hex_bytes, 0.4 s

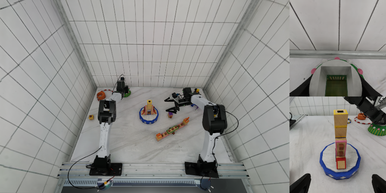R 173 739 538, -95 32 1, 1 1 100, 91. L -201 820 811, -1 52 85, 100 1 0, 52. Camera 893, 0 76 65, 100 0 0

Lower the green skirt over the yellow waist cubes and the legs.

800800800800800800010A2F8995E88047EB7D4E29
